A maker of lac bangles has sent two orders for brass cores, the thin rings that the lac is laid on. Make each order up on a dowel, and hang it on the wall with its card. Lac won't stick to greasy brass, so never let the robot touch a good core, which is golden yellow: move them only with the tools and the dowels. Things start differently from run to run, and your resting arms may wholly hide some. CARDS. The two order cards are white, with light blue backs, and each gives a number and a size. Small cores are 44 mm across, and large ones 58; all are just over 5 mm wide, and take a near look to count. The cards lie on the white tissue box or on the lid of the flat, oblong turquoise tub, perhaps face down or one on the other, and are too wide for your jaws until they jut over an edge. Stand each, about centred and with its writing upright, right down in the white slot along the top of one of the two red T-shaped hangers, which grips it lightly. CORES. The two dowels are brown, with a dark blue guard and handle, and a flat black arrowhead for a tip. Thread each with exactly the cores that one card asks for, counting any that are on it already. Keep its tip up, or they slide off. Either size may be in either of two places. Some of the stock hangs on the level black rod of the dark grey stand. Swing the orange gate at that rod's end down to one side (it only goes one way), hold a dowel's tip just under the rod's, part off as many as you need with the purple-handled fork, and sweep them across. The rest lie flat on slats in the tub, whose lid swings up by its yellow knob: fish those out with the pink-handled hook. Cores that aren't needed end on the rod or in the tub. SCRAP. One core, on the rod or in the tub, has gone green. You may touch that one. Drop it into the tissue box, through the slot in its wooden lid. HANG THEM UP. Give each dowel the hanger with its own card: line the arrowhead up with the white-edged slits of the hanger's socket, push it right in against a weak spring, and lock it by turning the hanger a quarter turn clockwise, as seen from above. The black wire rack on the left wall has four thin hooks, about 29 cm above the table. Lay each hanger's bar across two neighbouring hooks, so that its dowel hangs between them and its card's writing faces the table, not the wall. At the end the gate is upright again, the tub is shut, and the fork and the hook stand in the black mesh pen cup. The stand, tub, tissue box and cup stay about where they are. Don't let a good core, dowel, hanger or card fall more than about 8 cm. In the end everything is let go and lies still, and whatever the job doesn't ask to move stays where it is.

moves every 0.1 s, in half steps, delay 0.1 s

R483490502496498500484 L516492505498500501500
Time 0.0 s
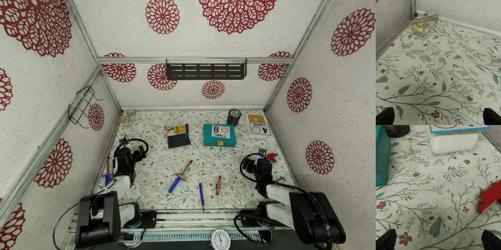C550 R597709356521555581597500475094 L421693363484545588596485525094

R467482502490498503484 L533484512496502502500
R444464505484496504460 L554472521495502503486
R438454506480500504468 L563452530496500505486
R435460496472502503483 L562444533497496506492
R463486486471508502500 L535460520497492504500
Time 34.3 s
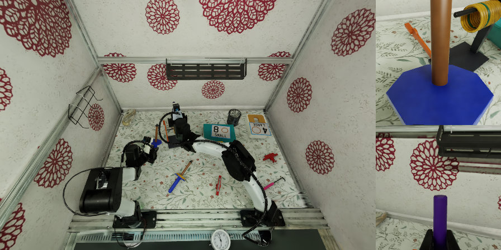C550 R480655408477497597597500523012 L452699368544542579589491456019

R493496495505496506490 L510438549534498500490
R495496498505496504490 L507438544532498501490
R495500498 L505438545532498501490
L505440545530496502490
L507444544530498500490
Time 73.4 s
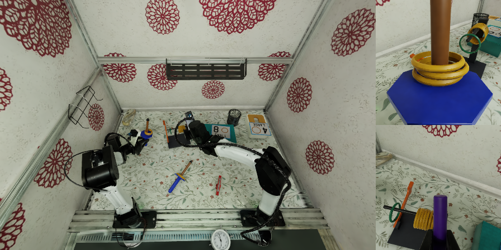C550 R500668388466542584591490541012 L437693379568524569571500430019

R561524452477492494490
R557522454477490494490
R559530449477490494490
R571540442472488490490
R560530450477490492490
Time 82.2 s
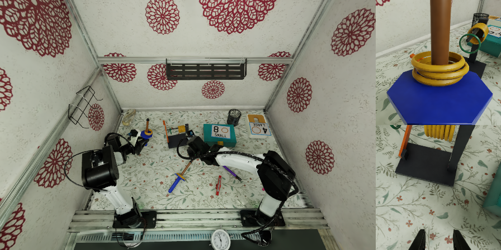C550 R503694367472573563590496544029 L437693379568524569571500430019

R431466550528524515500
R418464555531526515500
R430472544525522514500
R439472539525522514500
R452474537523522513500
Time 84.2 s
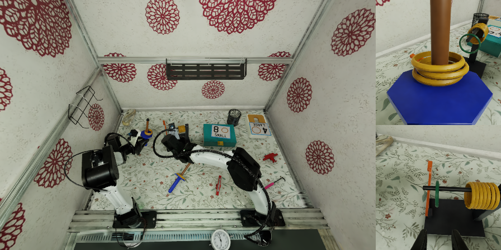C550 R477685380478551583596499526026 L437693379568524569571500430019

R490496507507506505500
R495498503506504503500
hold
hold
R502504499
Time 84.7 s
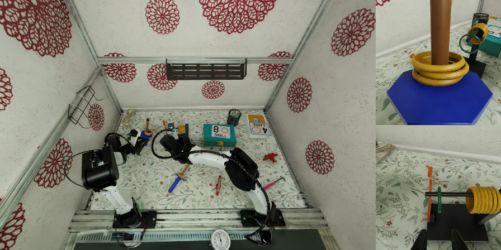C550 R476684381479547585597501524026 L437693379568524569571500430019

R502506499
R502508499
R504508498
R504508498
R504508498
R504508498
R502506499
hold
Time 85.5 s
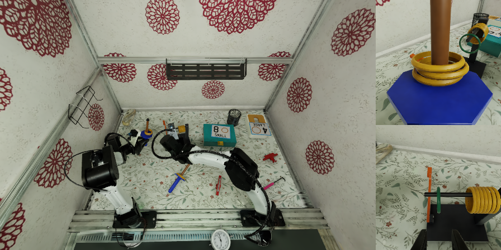C550 R476684381479547586597501523026 L437693379568524569571500430019

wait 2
R497506506
R494510514
R490516528
R485514535
R483504541
R488490533
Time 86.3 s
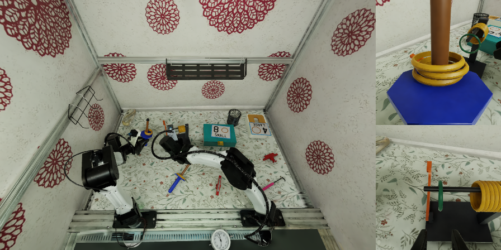C550 R475690383480549585597499523026 L437693379568524569571500430019

R486486530
R486484525502498504500
R485488528
R490492528
R493496526
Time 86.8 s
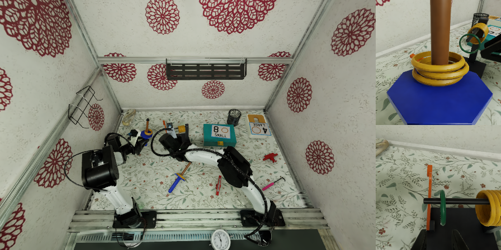C550 R473691388480548585597500523026 L437693379568524569571500430019

R494496523
R494494519
R494492519
R497490515
R496490514
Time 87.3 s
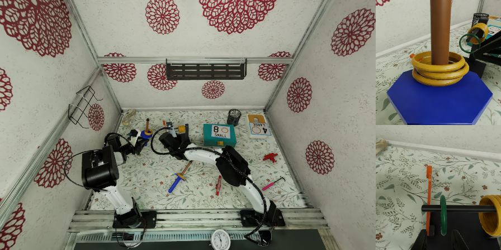C550 R473692390480549585597500523026 L437693379568524569571500430019

R497488511
R497488511
R498488510
R498490510
R499492507
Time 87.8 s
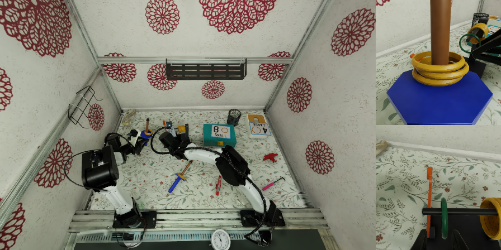C550 R472692391479548585597501523026 L437693379568524569571500430019

R500496504
hold
hold
hold
hold
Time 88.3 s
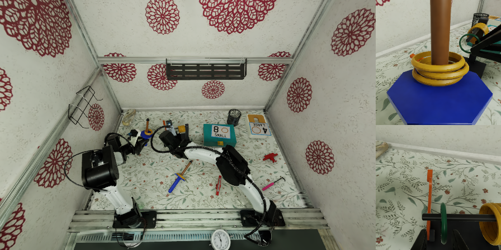C550 R472691392479548585597500524026 L437693379568524569571500430019

hold
hold
R500498500501502502474
R500498500501500502474
R500498500501500502491
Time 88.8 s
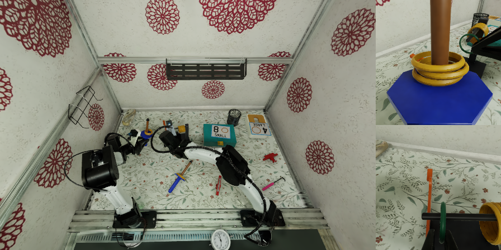C550 R472691391479549585597500524007 L437693379568524569571500430019

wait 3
R493498499
R486496496
R469492493
R455488488
R454490486
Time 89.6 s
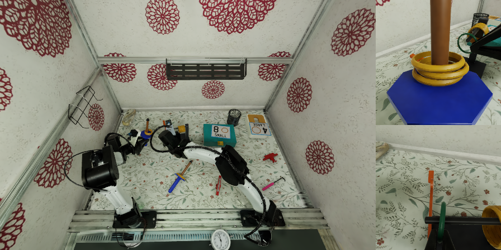C550 R470690393478548585597501524004 L437693379568524569571500430019

R459494479
R476500481
R493504488498506496496
R508502480498506496496
R512498467498506496496
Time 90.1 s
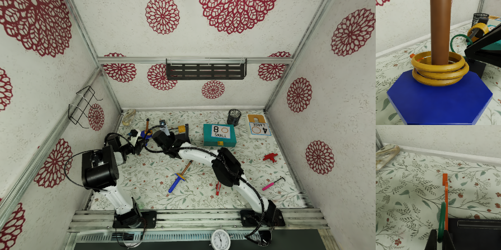C550 R463689390477548585597502526004 L437693379568524569571500430019

R518490443499506498496
R524476417
R520450422
R535424434507506510496
R556424448507510512496
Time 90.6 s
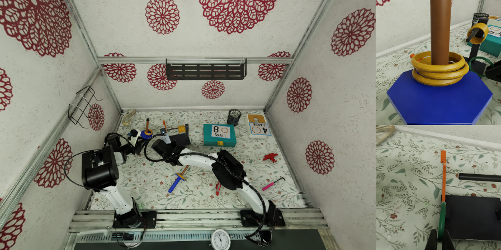C550 R466695379480553582596496526004 L437693379568524569571500430019

R573442455506512511496
R582452471506512511496
R585458480506512511496
R588460487506512511496
R569456498508512511496
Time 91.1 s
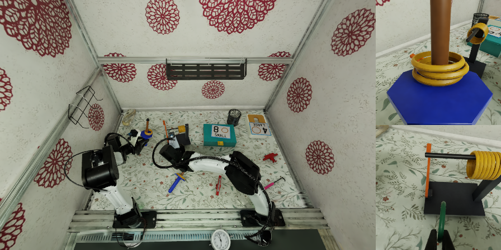C550 R480693371482554582597496523004 L437693379568524569571500430019

R571456506509510513496
R576460507508510511496
R591466506506510511496
R567462508506508511496
R564462509506504511496
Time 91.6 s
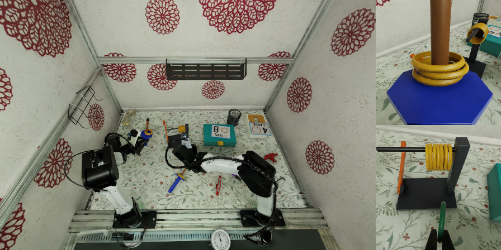C550 R499692372488553584599497516004 L437693379568524569571500430019

R565468508505502509496
R583476508503502505496
R565474507503502505496
R559470509505500506496
R560474511505498506496
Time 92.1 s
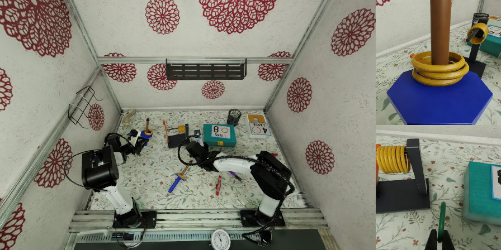C550 R512691374490553584599499512004 L437693379568524569571500430019

R580480514505500504496
R561476513505500504496
R555472514505498504496
R556474516505498504496
R576480519
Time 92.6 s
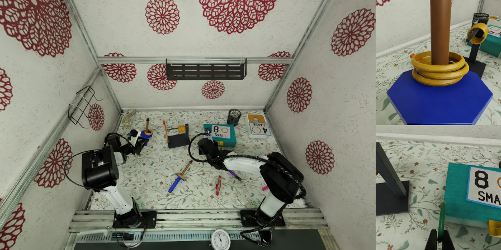C550 R525691378492553584600499510004 L437693379568524569571500430019

R562480515
R556480516505496504496
R552478518505496504496
R567480524505496504496
R555478519505498504496
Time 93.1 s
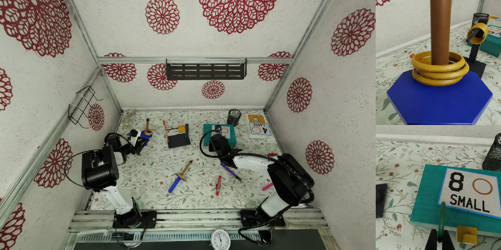C550 R541692383495554584600499506004 L437693379568524569571500430019

R550478519505496504496
R551480520505494504496
R563482525505494502496
R553482519505496502496
R547480520505494502496
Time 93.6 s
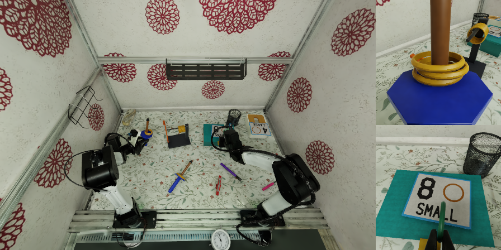C550 R556692389498555583600500502004 L437693379568524569571500430019

R549478524506494503496
R561480531505494502496
R550480526505496502496
R543482530505494502496
R542482537505492502496
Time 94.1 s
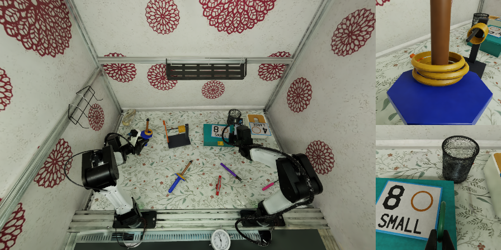C550 R570692394501556583600500499004 L437693379568524569571500430019

R554482546505494502496
R546482539507496501496
R541480539507494501496
R542482541507492501496
R554480551506494499496
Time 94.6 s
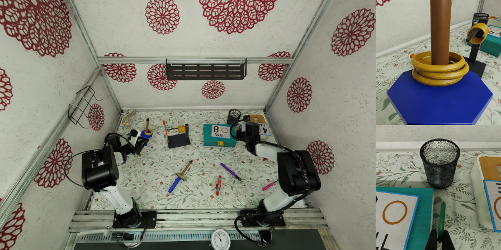C550 R582693400501556583600500499004 L437693379568524569571500430019

R547480541506496499496
R542482541504494500496
R543484543504492500496
R558488551503494501496
R546492537
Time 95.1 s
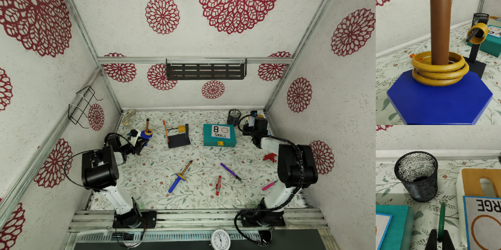C550 R595691409503555584600500497004 L437693379568524569571500430019

R541494535
R539494540498494501496
R551494550
R545496538
R540500533497496499496
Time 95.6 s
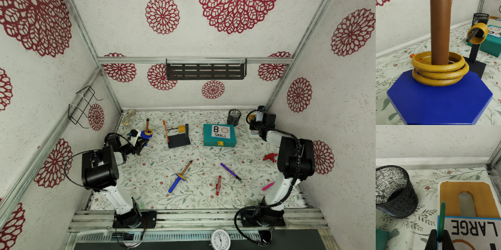C550 R608691418504554584600500495004 L437693379568524569571500430019

R533502532497494499496
R533498537
R534498530
R526498523498496501496
R510498515
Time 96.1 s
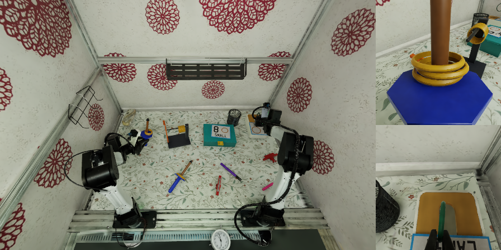C550 R617691425505554584600499494004 L437693379568524569571500430019

R502506512
R500510509
R503514510
R506512511
R506506511
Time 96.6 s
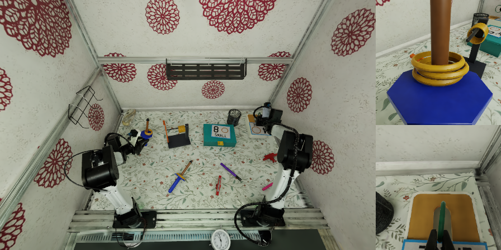C550 R619694427505556583600500494004 L437693379568524569571500430019

R504500512
R500496509
R498496510
R496492509
R496490509
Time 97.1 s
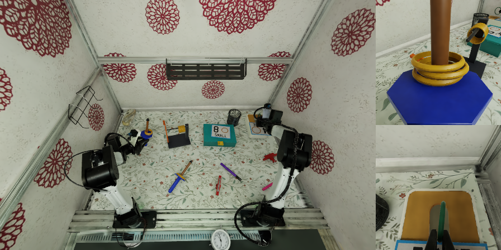C550 R621697427505557582600500494004 L437693379568524569571500430019

R496488509
R496486509
R496488509
R497488508
R498490505
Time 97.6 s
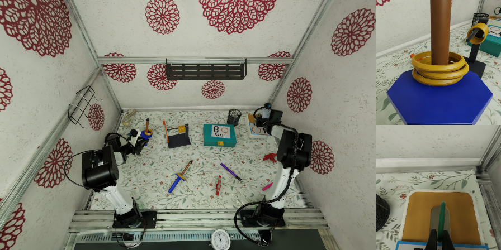C550 R620696428504556583600500496004 L437693379568524569571500430019

R499496503
hold
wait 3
R500506500498502501496
R502510499
R503520501496502500496
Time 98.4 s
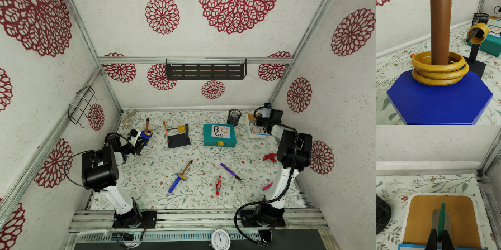C550 R620696428503555583600500497004 L437693379568524569571500430019

R503524501
R503524501496504500496
R503516501
R504512500
R505512502497504499496
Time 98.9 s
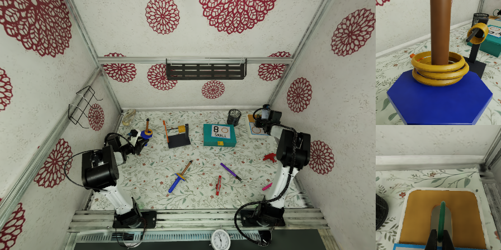C550 R620700428502557582600501497004 L437693379568524569571500430019

R505516502
R505516502497504499496
R504512500497504499496
R504508500
R504504500
